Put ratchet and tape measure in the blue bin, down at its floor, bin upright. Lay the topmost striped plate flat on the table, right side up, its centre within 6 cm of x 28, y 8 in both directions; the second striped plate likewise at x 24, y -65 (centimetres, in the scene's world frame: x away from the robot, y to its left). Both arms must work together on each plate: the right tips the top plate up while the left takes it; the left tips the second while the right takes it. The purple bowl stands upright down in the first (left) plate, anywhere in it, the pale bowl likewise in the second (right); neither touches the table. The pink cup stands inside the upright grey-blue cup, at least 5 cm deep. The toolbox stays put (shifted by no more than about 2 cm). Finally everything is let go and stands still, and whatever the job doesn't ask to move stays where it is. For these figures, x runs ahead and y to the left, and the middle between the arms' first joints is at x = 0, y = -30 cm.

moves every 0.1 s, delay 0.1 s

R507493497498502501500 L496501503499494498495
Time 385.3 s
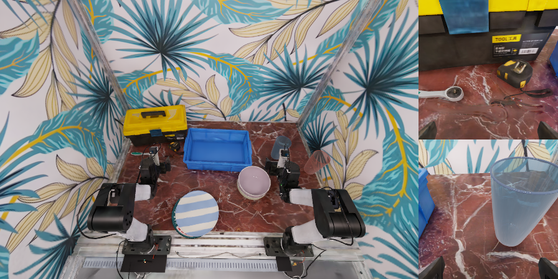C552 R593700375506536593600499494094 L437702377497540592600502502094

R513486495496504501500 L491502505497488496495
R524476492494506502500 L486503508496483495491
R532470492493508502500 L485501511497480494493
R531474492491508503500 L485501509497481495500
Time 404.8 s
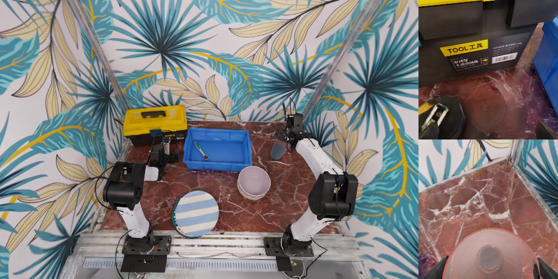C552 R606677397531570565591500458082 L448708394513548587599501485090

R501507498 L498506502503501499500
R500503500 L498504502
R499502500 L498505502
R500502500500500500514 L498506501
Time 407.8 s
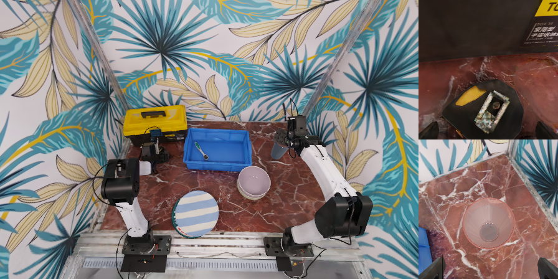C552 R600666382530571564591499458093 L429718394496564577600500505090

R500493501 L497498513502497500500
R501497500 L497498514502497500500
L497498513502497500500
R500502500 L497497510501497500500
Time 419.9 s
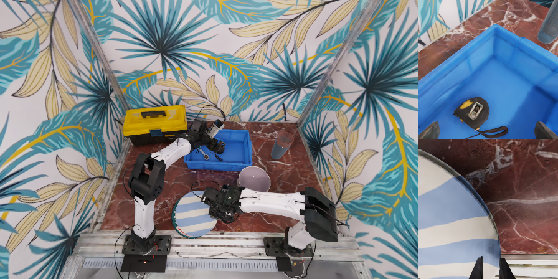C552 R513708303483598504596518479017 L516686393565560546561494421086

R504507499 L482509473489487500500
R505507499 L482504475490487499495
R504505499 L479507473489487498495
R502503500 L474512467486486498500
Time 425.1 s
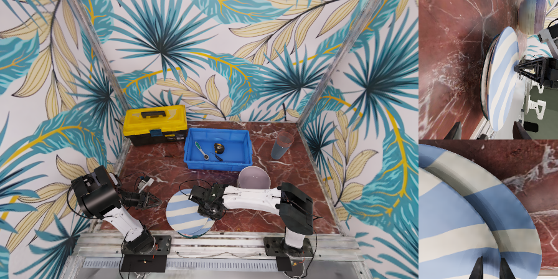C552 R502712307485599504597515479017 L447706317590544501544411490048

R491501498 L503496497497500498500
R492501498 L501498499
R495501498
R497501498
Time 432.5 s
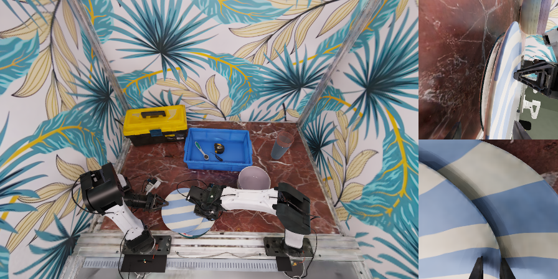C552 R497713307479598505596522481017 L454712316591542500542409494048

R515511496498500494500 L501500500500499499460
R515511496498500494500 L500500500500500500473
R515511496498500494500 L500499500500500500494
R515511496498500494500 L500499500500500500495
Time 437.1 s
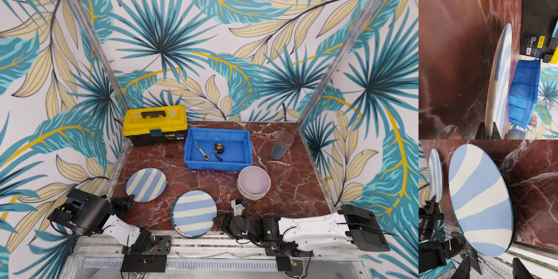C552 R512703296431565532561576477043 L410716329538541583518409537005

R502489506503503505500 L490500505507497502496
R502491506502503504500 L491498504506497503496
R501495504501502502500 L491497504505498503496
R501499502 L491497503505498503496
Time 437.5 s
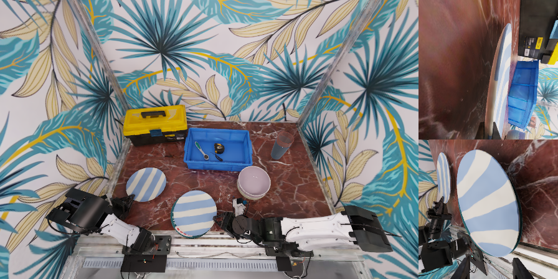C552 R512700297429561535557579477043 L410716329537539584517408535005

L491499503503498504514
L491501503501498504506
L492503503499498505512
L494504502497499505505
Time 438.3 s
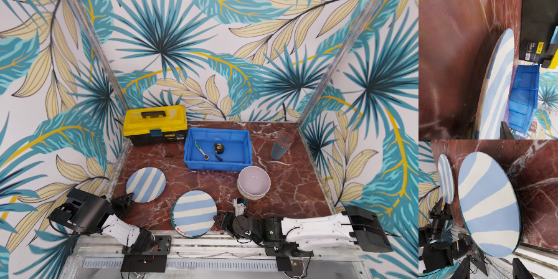C552 R512700297429561536557579477043 L408717330535540585517408536024

L495503500498501505500
L495502500499501505500
L496501501500501504500
L497500501500500503500
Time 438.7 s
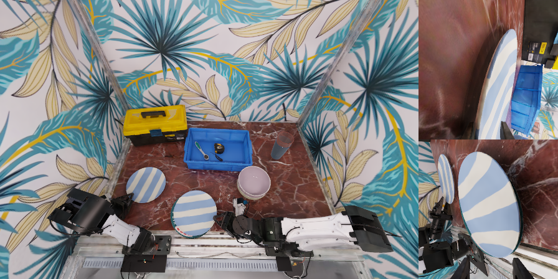C552 R512700297429561536557579477043 L408718330534542584519409538024

L498499501
hold
hold
hold
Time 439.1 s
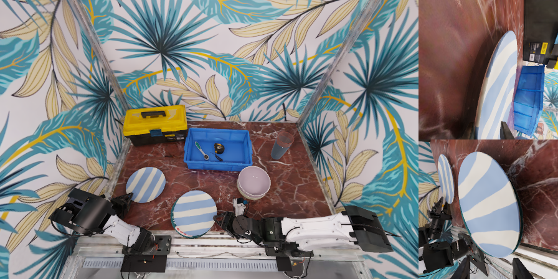C552 R512700297429561536557579477043 L407717330533543584521410538024

hold
L498499491
L494497482
L492483476
L494470474
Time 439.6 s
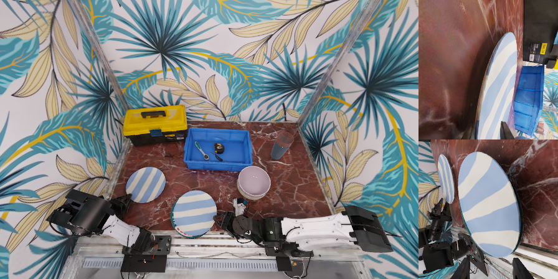C552 R512700297429561536557579477043 L405716328532543585522410538024

L518458484499507502500
L540451493498512505500
L554462502497514506500
L558478505496514504500
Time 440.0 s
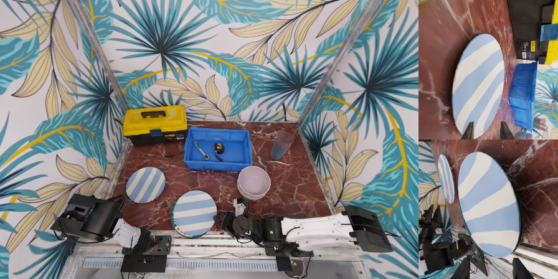C552 R512700297429561536557579477043 L406703324531545584533412535024

L557494506494512501500
L538501503494507499500
L532501504494505502500
L531501506494505503500
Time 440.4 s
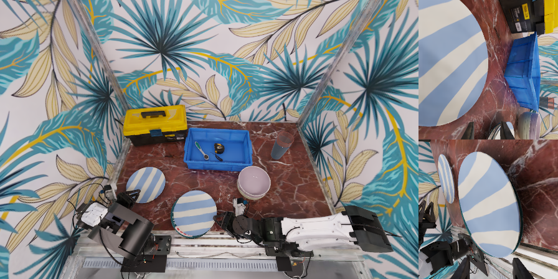C552 R512700297429561535557579477043 L423698327540548578544415530024

L538500508495508506500
L526501506495504505500
L522502507495502505506
L524502509494501506506
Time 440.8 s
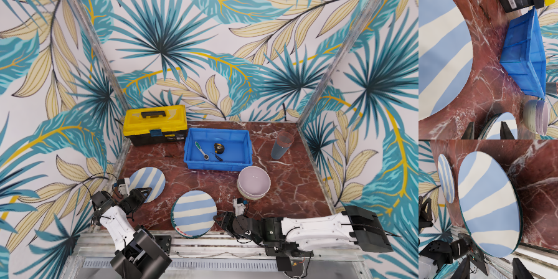C552 R512700297429561535557579477043 L436696328545552573554420524025

L532502511495504508500
L518500511497500508500
L514500514497497508500
L515501516496496509500
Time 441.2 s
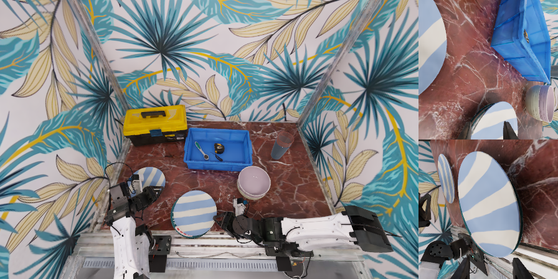C552 R512700297429561535557579477043 L449695329550557565562424519029

L526498518499501512500
L514496518501497510500
L511493523503494511500
L515489526504495512500
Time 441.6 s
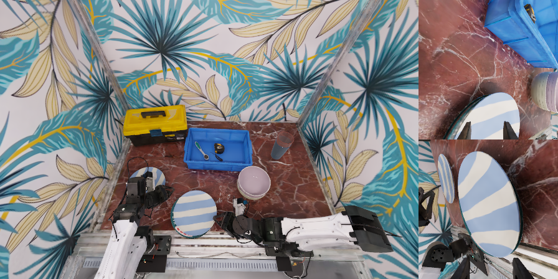C552 R512700297429561535557579477043 L460696329552565556569430517029

L527485527506500513500
L517481529508497510500
L517480531510496509505
L522480530510497509505
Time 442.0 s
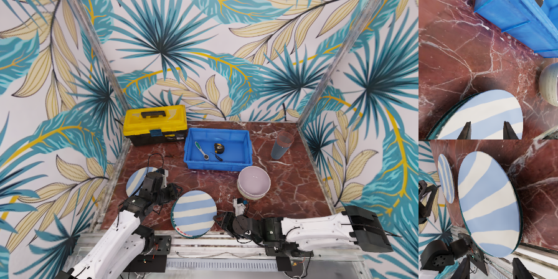C552 R512700297429561535557579477043 L470697330549572549578438513031

L534478529509502510500
L525480527509499507500
L524480528510499507500
L528481526510500507500
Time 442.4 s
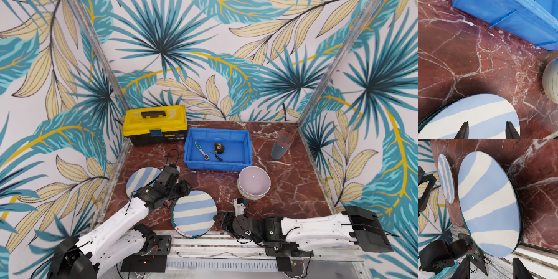C552 R512700297429561535557579477043 L480696332545578544584447507034

L538479527509503508500
L530481524509501506500
L529482523508501506500
L531484522508502507500
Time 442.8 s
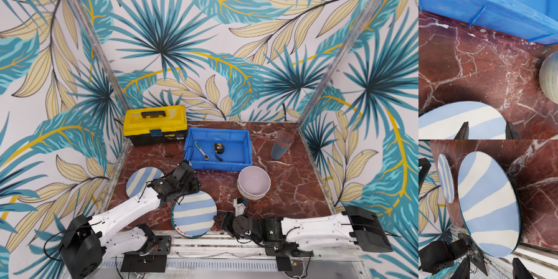C552 R512700297429561535557579477043 L491694335542580542589454500034

L540485522507505509500
L528489518506502508500
L526490516506503509505
L528491515505504510505
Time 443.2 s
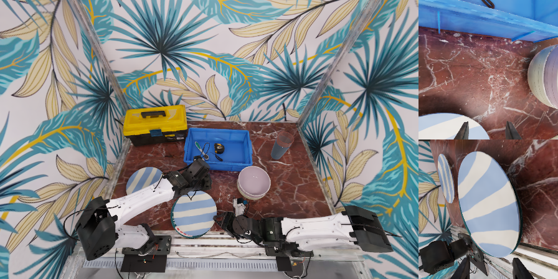C552 R512700297429561535557579477043 L503692337540582540591459492035

L538491516505506512500
L528493515505504509500
L526494514505505510500
L526495513505505511500
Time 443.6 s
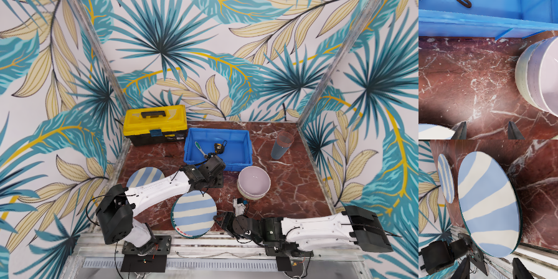C552 R512700297429561535557579477043 L515690339537585537593466485038

L535493514505507512500
L535495512505507512500
L527497511505506512500
L519498511505505511500
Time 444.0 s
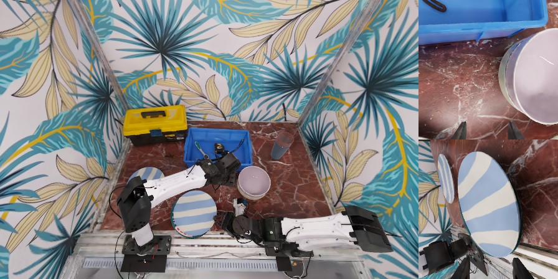C552 R512700297429561535557579477043 L528688340534588534593473477038

L512499510505503510500
L509500510505502508500
L508500510505502507500
L508500510505502507500
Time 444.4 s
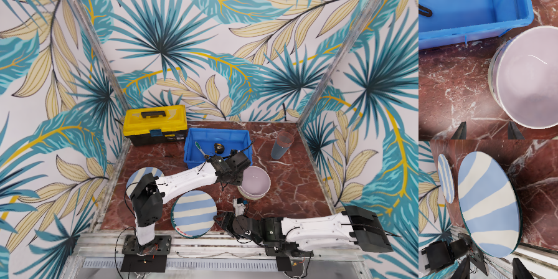C552 R512700297429561535557579477043 L533688340530590532594479472038

L508499511505501506500
L507499510505501506500
L507500510505501506500
L507500510505501506500
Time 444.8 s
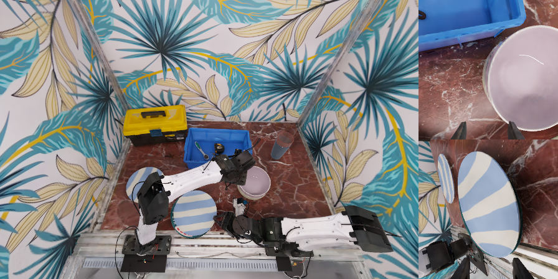C552 R512700297429561535557579477043 L536687341528591531593481470038

L505501510505501505500
L502501510505500504500
L499501510505500504500
L500500510505499503500
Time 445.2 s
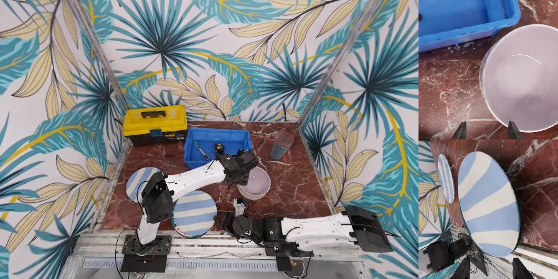C552 R512700297429561535557579477043 L538687340527591531593483468038

L501500511505499503500
L501500511505499503500
L500501509505499502500
L499501506503499502500
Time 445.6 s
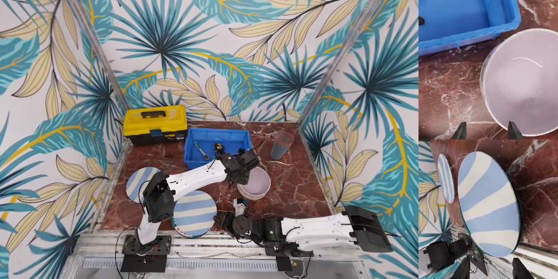C552 R512700297429561535557579477043 L538687342525591533594485468038

L499500503
hold
hold
hold
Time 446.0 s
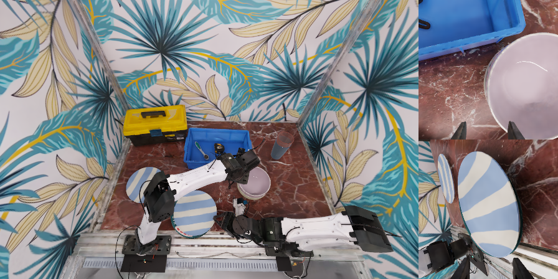C552 R512700297429561535557579477043 L538687343524591535594488468038

hold
L504507503
L506515506
L508522509
L509525511
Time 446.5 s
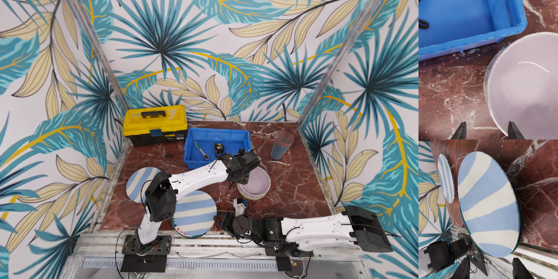C552 R512700297429561535557579477043 L538689343523591535594488468038

L507524510
L504519507
L502517506
L502514507
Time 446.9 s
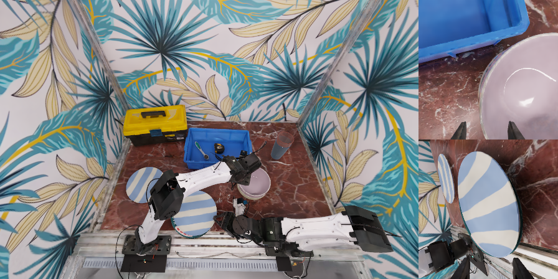C552 R512700297429561535557579477043 L541695345523591535594488467038

L501515507
L500516507
L498515506
L498514506
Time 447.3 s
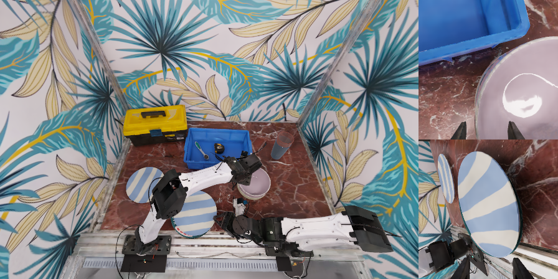C552 R512700297429561535557579477043 L543698346524590536594488467038

L498514505
L498514505
L498512504
L497510503
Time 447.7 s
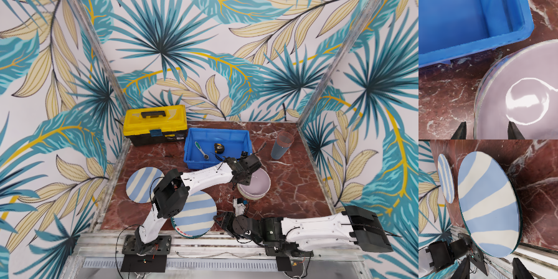C552 R512700297429561535557579477043 L544700347524590536594488467038

L496508502
L496507502
L496507502
L496507502
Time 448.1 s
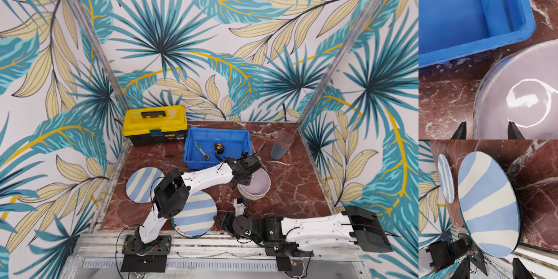C552 R512700297429561535557579477043 L544701347524590536594488467038

L496505501
L499503500
L501501499499501499462
L502499499499501499462
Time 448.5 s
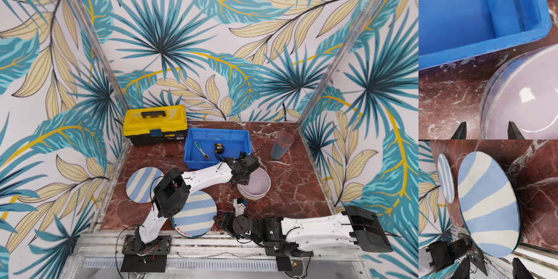C552 R512700297429561535557579477043 L542702348524591535594488468027

L501500499499501500484
L502497498
L502496498
L502496498
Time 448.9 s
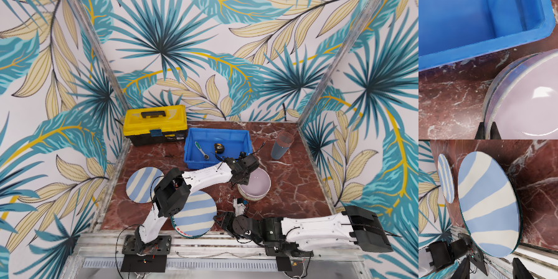C552 R512700297429561535557579477043 L542703349523591535594488468005

L502496498
L502496498
L501496499
L501496499
L501497500
L501497500
L502497501
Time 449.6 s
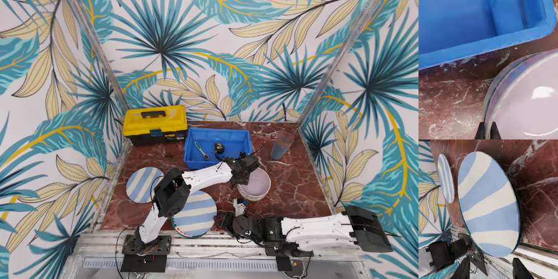C552 R512700297429561535557579477043 L542703348523591534594489467005

L502497501
L502497502
L502497502
L502497502
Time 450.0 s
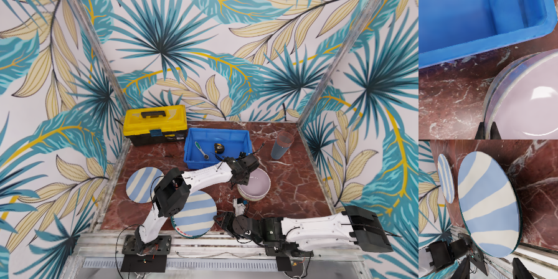C552 R512700297429561535557579477043 L542703348523591534594489467005

L503497502
L503497501
L503497501
L502498502
L502498502
L502498501
L503498501
L502498501
L502498502
L502498501
L502498501
L502498501
L502498501
L501498501
L501498501
L500498502
L500488501
L500478501
L497458501
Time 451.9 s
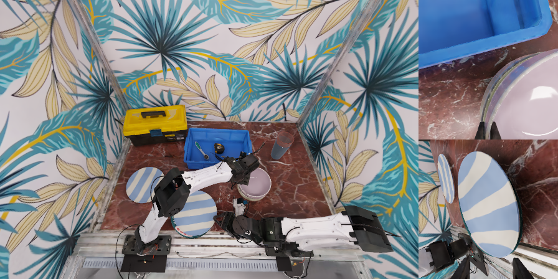C552 R512700297429561535557579477043 L543702348524591534594488467005

L491443501
L475451503500501501496
L460464504
L446475506499501504496
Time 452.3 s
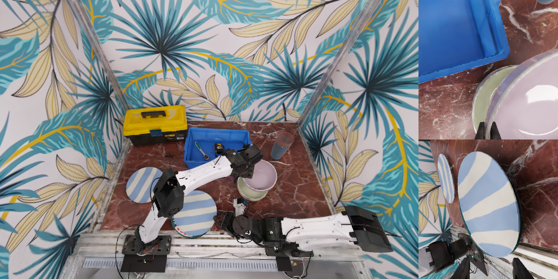C552 R512700297429561535557579477043 L544687350528589536593484466005

L456484503499501504496
L459488502500502503496
L460492502500503501496
L454493503500503501496
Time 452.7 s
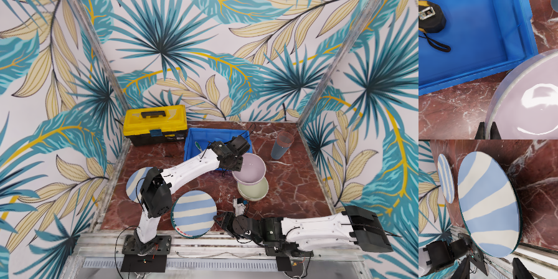C552 R512700297429561535557579477043 L530683355525590536593487467005

L465490504501503499496
L466487508503502498496
L466488507503503497496
L460491505502504497496
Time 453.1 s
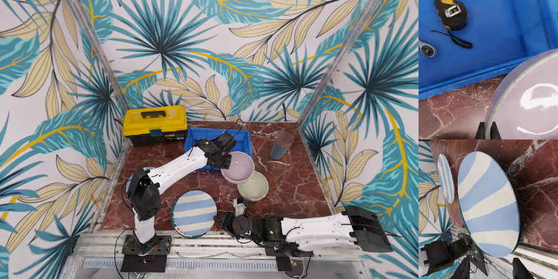C552 R512700297429561535557579477043 L518682357524590536593488466005

L467492503501503498496
L467492504502503498496
L467493502501504498496
L461496500500505498496
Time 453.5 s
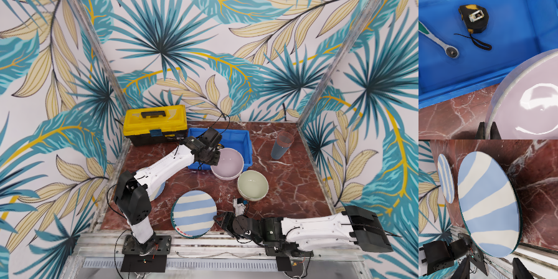C552 R512700297429561535557579477043 L506680361525589537593488465005

L468496499500504498496
L468496499500504498496
L468498498500505498496
L462500497499505498496
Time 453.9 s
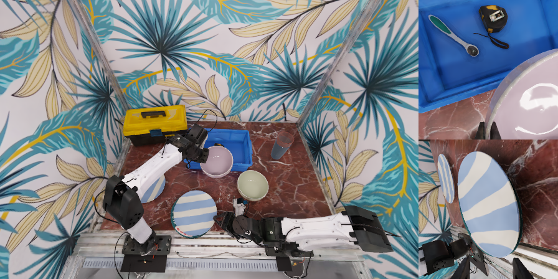C552 R512700297429561535557579477043 L494679363526589538593488464005

L469500496499504498496
L469500496500504498496
L469501493499505498496
L464503491498506498496
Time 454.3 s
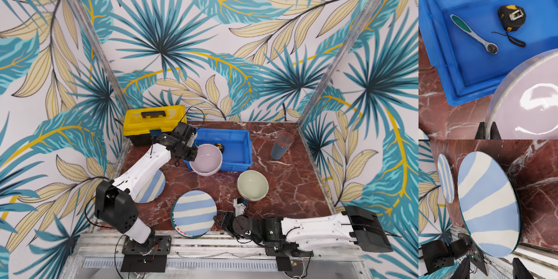C552 R512700297429561535557579477043 L482678365525589539593489464005

L471502492498505498496
L471504490497505498496
L470507487496506498496
L465509484495506498496
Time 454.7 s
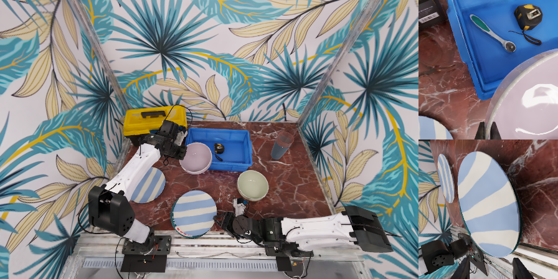C552 R512700297429561535557579477043 L470678367525588540593490463005

L472508484495505498496
L473508482495505498496
L474510481494506497496
L469512479493506497496
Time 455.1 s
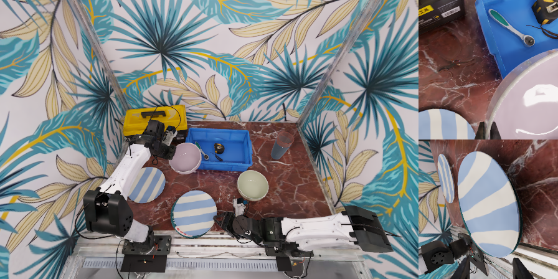C552 R512700297429561535557579477043 L458679368524588540593492463005

L475511480493504497496
L476512478493505497496
L477514477493506496496
L473515475492506496496
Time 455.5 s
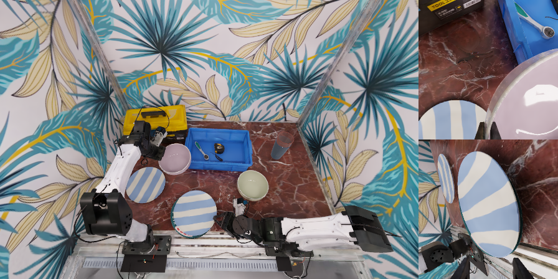C552 R512700297429561535557579477043 L445680367522589540593494463005

L479514477492504496496
L481516476492505496496
L481518475491506495496
L476521474490505494496
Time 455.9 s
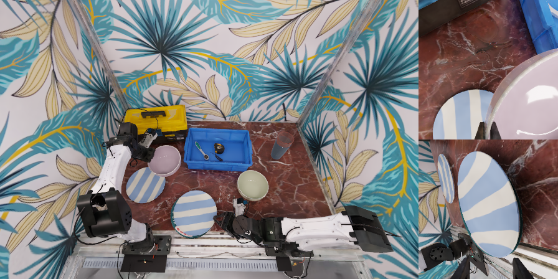C552 R512700297429561535557579477043 L433681366519590540593497463005

L481521476490504494496
L483524476489504493496
L484524475490505493496
L479525473490504492496
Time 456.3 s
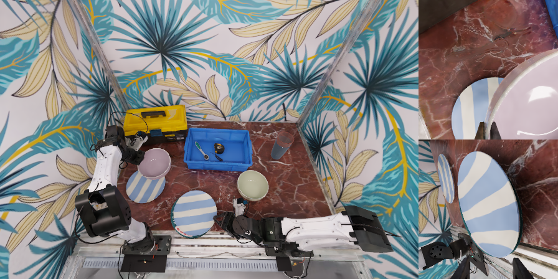C552 R512700297429561535557579477043 L421684363517591539593499463005

L486521476490503493496
L488524476490504492496
L489527476490504492496
L485529474490504492496
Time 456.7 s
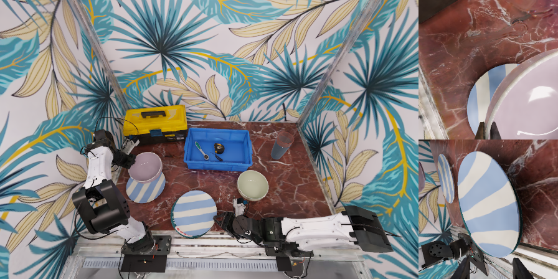C552 R512700297429561535557579477043 L410688360515592536593500463005

L487535475491502492496
L497537479492503492496
L507538483493503491496
L511533484493503491496
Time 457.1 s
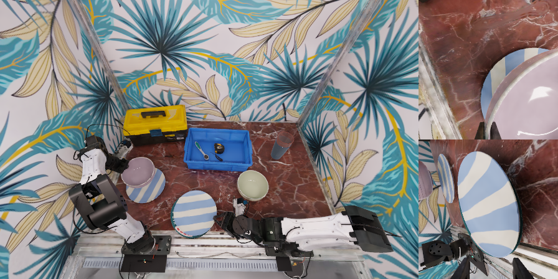C552 R512700297429561535557579477043 L401695357513593534593500463005

L512530485493502491496
L514527485494501491496
L515527485493501490496
L516526484493500490496
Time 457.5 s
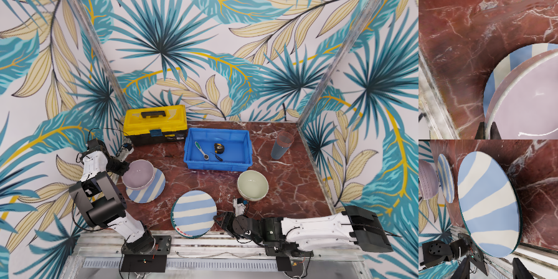C552 R512700297429561535557579477043 L400700357513593534592501461005

L516525484493500489496
L517521483493500489496
L517521483493500489496
L518522483492500489496
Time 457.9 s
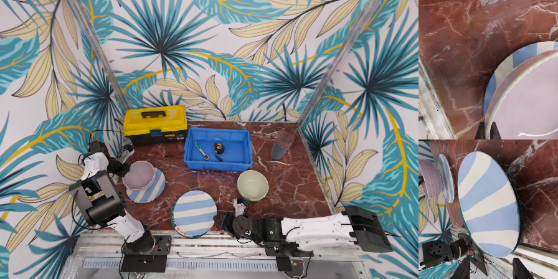C552 R512700297429561535557579477043 L400703358513593534592502461005

L519523482492500489496
L519521482492500489496
L519518482492500489496
L518516482492500489496
